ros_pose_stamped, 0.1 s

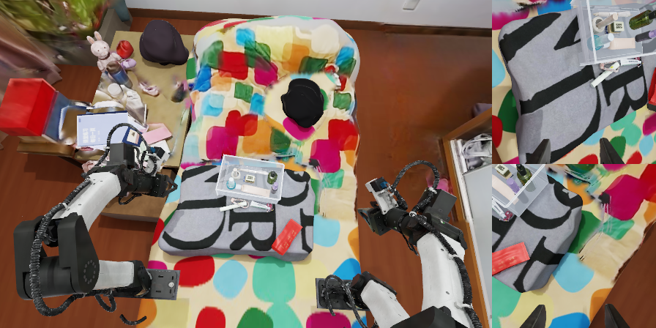R 239 -350 265, 49 29 -82, 50 -86 -1, 45. L 291 269 221, 25 -48 -84, -25 -87 42, 39. Camera 26 17 1016, 41 1 -91, 5 -100 1
right_pose: {position: {x: 0.2391, y: -0.3498, z: 0.2653}, orientation: {x: -0.921, y: -0.247, z: -0.289, w: 0.081}}
right_gripper: {position: 0.0451}
left_pose: {position: {x: 0.2909, y: 0.2691, z: 0.2213}, orientation: {x: 0.955, y: -0.092, z: 0.154, w: 0.237}}
left_gripper: {position: 0.0391}

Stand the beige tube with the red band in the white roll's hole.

right_pose: {position: {x: 0.2391, y: -0.3497, z: 0.2652}, orientation: {x: -0.921, y: -0.247, z: -0.290, w: 0.081}}
right_gripper: {position: 0.0457}
left_pose: {position: {x: 0.2631, y: 0.3092, z: 0.2451}, orientation: {x: 0.927, y: -0.241, z: 0.244, w: 0.150}}
left_gripper: {position: 0.0399}
